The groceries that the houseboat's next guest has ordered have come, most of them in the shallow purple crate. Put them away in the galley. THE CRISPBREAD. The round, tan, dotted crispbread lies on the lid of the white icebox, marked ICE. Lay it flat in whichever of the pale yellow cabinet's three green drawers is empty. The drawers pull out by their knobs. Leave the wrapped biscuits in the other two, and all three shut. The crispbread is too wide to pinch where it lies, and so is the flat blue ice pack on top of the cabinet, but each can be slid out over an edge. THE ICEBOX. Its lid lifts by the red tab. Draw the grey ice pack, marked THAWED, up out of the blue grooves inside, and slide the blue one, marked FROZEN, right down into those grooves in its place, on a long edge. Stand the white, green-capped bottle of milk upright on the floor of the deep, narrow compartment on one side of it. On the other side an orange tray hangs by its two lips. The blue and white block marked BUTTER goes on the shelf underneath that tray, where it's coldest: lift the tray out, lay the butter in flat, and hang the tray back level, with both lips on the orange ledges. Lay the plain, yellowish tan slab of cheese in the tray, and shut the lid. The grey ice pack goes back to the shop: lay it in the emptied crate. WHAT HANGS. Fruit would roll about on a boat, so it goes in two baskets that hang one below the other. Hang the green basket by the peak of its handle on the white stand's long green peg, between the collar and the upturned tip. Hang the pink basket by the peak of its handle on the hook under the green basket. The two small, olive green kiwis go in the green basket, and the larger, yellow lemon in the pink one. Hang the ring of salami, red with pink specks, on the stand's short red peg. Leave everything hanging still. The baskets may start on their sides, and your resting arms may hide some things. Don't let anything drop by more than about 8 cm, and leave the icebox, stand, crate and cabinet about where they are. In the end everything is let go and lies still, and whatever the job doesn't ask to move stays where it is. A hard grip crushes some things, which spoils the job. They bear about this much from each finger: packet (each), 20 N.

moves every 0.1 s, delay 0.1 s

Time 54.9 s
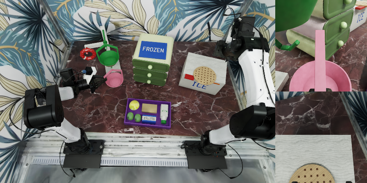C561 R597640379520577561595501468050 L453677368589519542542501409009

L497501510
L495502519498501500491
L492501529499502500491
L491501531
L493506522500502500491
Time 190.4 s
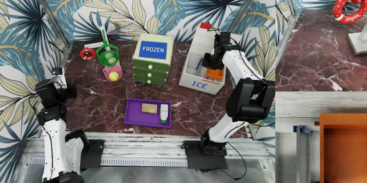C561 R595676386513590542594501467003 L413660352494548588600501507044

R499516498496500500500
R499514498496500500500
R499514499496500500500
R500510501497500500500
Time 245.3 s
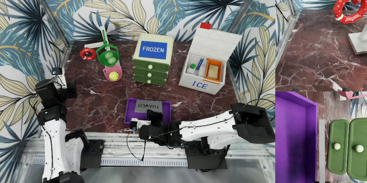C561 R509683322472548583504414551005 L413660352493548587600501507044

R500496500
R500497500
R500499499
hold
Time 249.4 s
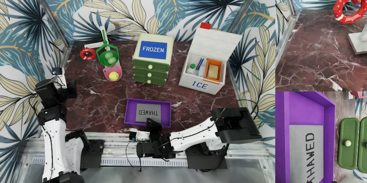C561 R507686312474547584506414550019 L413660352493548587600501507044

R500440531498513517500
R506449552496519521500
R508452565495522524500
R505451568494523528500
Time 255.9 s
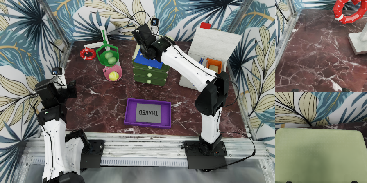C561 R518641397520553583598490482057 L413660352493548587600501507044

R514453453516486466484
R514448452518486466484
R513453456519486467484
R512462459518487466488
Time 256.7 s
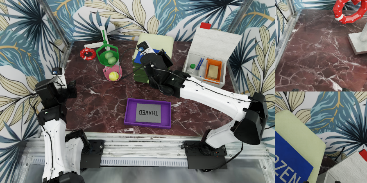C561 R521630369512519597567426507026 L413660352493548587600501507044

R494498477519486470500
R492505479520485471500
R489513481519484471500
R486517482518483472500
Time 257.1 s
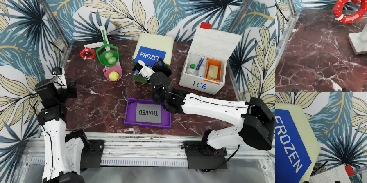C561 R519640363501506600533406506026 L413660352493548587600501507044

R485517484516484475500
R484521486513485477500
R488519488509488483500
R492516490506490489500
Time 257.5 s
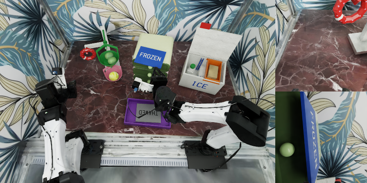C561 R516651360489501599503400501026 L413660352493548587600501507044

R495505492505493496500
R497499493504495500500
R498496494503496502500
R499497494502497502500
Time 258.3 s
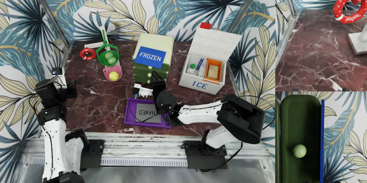C561 R515653359484499599497400498026 L413660352493548587600501507044

R500495498
R501496499
R501498499
hold
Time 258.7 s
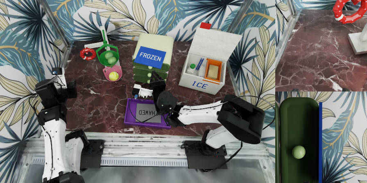C561 R515652358483497599499400497026 L413660352493548587600501507044

hold
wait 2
R496500511500499501500
R492501523500497501500
R491501530
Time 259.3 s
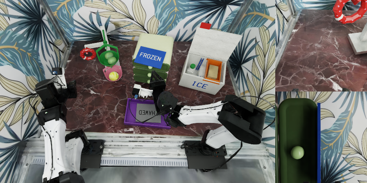C561 R514652359481497598499400497026 L413660352493548587600501507044

R491501533500499501500
R490499527
R491499524
R492499523
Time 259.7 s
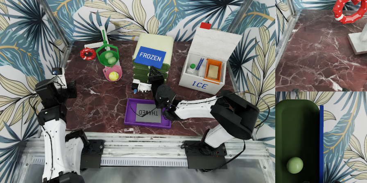C561 R512652367481497598499400497026 L413660352493548587600501507044

R494500524
R494501523500501501500
R495501521
R496502516
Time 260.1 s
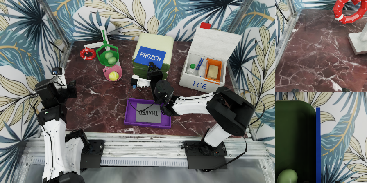C561 R511652373481496598500400496026 L413660352493548587600501507044

R498501512
R498502509
R498502508
R499502508
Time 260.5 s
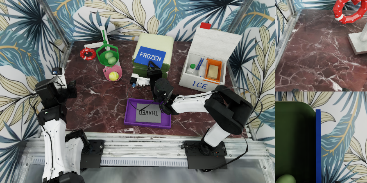C561 R511652373481496598500400496026 L413660352493548587600501507044

R499502508
R499502507
R499502504
R499502502
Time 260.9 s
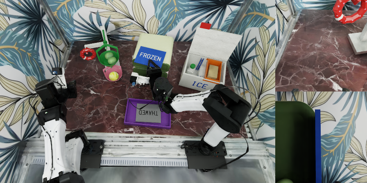C561 R511652375481496598500400496026 L413660352493548587600501507044

R500502500
hold
hold
hold
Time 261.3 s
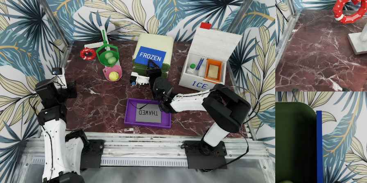C561 R511652375481497598500400497026 L413660352493548587600501507044

hold
R500500500500501500474
R501500500500501500474
R500500500500501500490
hold
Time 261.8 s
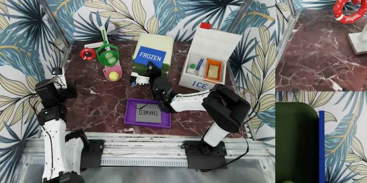C561 R511653375481497598500400497005 L413660352493548587600501507044

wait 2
R503492498498501498496
R505485496496502497496
R514477486494505501496
R524471477493509507496
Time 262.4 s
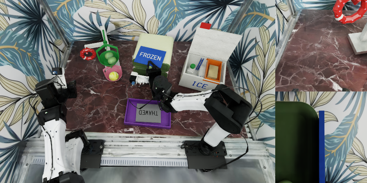C561 R512651375483501599497400501005 L413660352493548587600501507044

R531473481491513515496
R535481489489516520496
R541492500486519523496
R545497504484521524496
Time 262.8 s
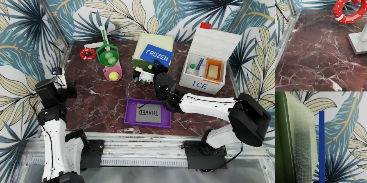C561 R519643371494508600514401509005 L413660352493548587600501507044

R548496505484523525496
R550494505485524526496
R549495503485524527496
R548497502484523527496
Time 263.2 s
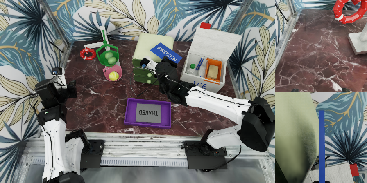C561 R532641375512524596541410517005 L413660352493548587600501507044

R548498501484523526496
R546499500484522527496
R542504499483521526496
R539510499482520526496
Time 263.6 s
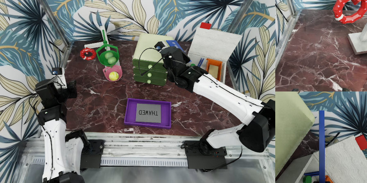C561 R547637378525540588568428513005 L413660352493548587600501507044

R537514500481520525496
R536514499481519526496
R535513499481519526496
R533513499482519527496
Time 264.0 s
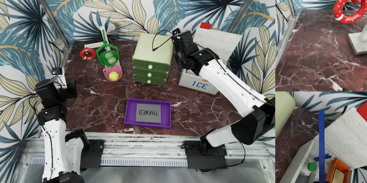C561 R560638381530560574586450505005 L413660352493548587600501507044

R532515499482519526496
R530518498482518526496
R530519497481518526496
R529518497481518527496
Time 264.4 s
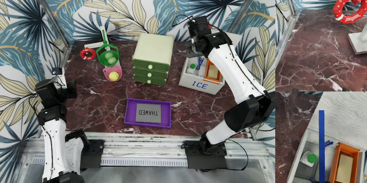C561 R573641385527577558596474490005 L413660352493548587600501507044

R529515501483518527496
R529513503485518526496
R523519504489514520496
R517524504493510515496
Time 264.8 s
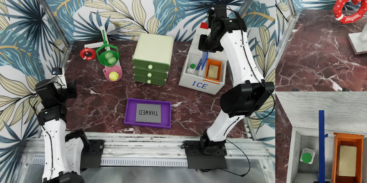C561 R586645389518588544595495470005 L413660352493548587600501507044

R506527497494504508496
R499525494495501504496
R496518494496499502496
R497508496
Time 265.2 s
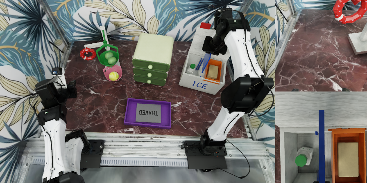C561 R589653388514592537594499466005 L413660352493548587600501507044

R497501498
R498500497
R498501497
R498501496
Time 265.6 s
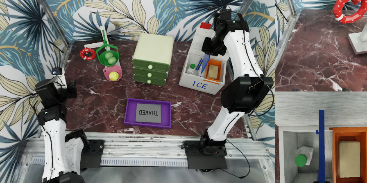C561 R589653389514592538594500466005 L413660352493548587600501507044

R498501496
R498499496
R499497498
R499495498
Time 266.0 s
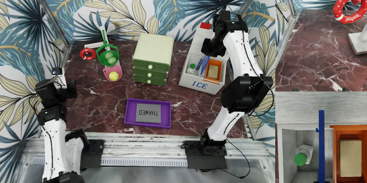C561 R588655388513592536594500466005 L413660352493548587600501507044

R499495498
R499496499
R499497499
R499500500
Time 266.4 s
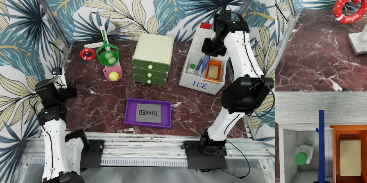C561 R588653388513592537594500466005 L413660352493548587600501507044

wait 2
R498501502
R497502503500498500496
R498501503
R499502503
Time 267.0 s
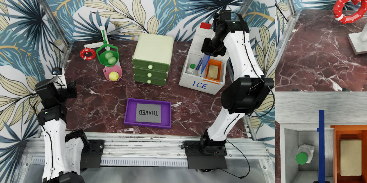C561 R588653388513592538594500466005 L413660352493548587600501507044

R499502502
R500502502
R500502502
R500502502
R500502502
R500502502
R500502501
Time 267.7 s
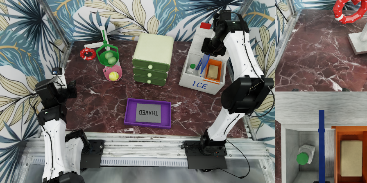C561 R588653388513592538595500468005 L413660352493548587600501507044

R500502501
R500502501
R500502501
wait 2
R501502501
R502503501
R502503501
R501503501
R502502501
R502503500
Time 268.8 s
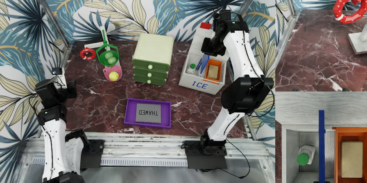C561 R588653389513592538595500468005 L413660352493548587600501507044

R502503500
R502502500
R502502500
R501502500
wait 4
R501500498
R502500498500502500496
R502500498
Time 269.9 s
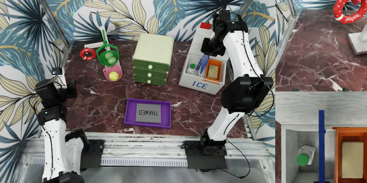C561 R588654389513592538595500468005 L413660352493548587600501507044

R501499499
R501499499
R501498499
R501498499
R501498499
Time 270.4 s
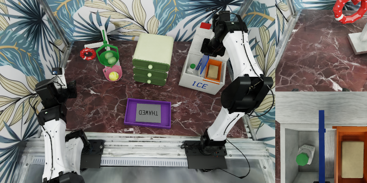C561 R588654388513592537595500468005 L413660352493548587600501507044

R501498499
R501498499
R501497499
R501497499
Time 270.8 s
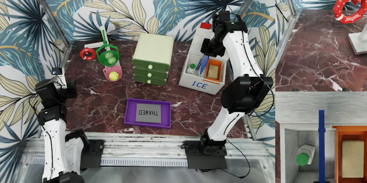C561 R588655388513592537594500467005 L413660352493548587600501507044

R501497499
R501497499
R500497499
R500500500500500500496
R500504501499500500496
R500506501498500500496
R500509502
R500509502
R500508502
R500507502
R500506502
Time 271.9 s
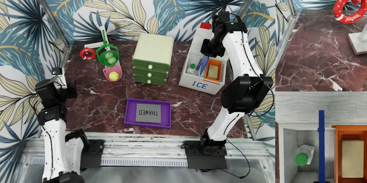C561 R588655388513592537594500467005 L413660352493548587600501507044

R500506502
R500506502
R500505502
R500505502
R500505502
R500504501
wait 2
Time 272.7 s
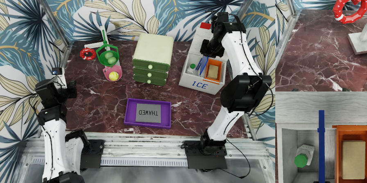C561 R588657389513593535594500467005 L413660352493548587600501507044

hold
R501501504502500500496
R502502507504500500496
R502504506507500499496
R501504504509501498496
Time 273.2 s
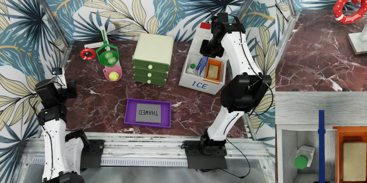C561 R588660389513593535594499467005 L413660352493548587600501507044

R501498503512500498496
R500489502515501497496
R501489497514501497496
R500493493512501496496
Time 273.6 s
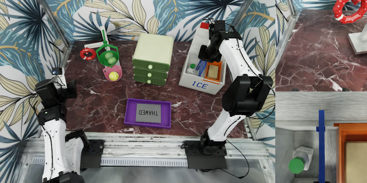C561 R588665388514591540594501467005 L413660352493548587600501507044

R501492495509501497496
R501490497506501497496
R501489499504501498496
R502489499504501498496
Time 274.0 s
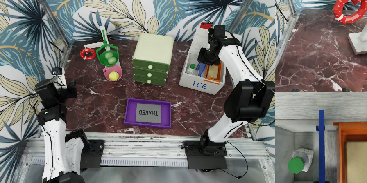C561 R587665387515589544594501467005 L413660352493548587600501507044

R502489499504501498496
R502489499503501498496
R502489499503501498496
R502491499503501499496
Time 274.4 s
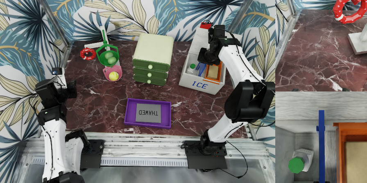C561 R587664386515588545594501467005 L413660352493548587600501507044

R502494499
R502497500
hold
R501502500
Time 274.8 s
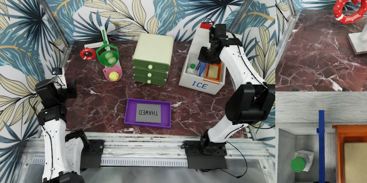C561 R587662386516587547594501467005 L413660352493548587600501507044

R501502500
R501502500
R501502500
R501502500
R501502500
R500502500
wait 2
R500507503500500499496
R500512506502500500496
R500520506
R500525506
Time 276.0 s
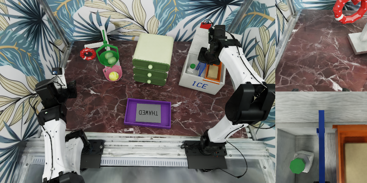C561 R587665387516586547594501466005 L413660352493548587600501507044

R499526506
R499526506
R499527506
R498529506
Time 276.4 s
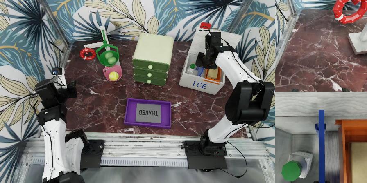C561 R587674386517586548594501466005 L413660352493548587600501507044

R498528505
R498528504500499501496
R498525503499499501496
R498523501497499501496
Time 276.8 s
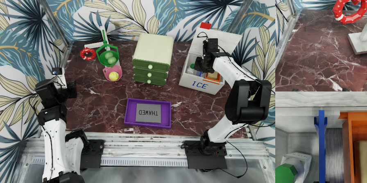C561 R587681386517586549594500467005 L413660352493548587600501507044

R498517500
R498512500
R498510500
R498509500
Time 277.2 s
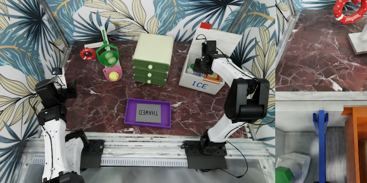C561 R587683387517586548594500467005 L413660352493548587600501507044

R498509500
R498509500
R498508500
R498505499
R498502499
R498501499
